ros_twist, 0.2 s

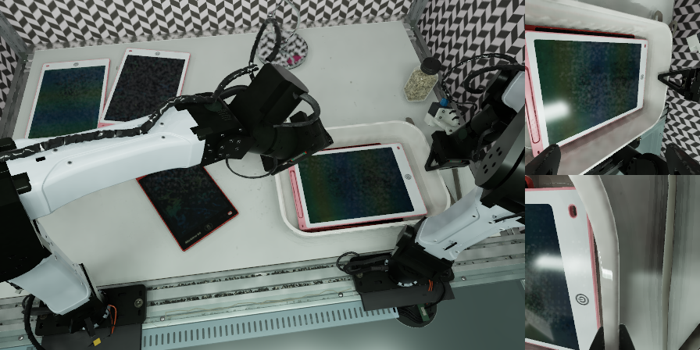R 198 -420 62, 2 22 -98, -1 -98 -22, 7. L 201 -135 180, 19 -65 -73, 2 -74 67, 74. Camera -109 -5 704, 46 -6 -89, -13 -99 0

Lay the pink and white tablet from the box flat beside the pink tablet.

right_twist: {linear: {x: 0.000, y: 0.000, z: 0.000}, angular: {x: 0.00, y: 0.00, z: 0.00}}
right_gripper: {position: 0.000}
left_twist: {linear: {x: 0.011, y: -0.018, z: -0.043}, angular: {x: 0.57, y: 0.17, z: -0.11}}
left_gripper: {position: 0.076}
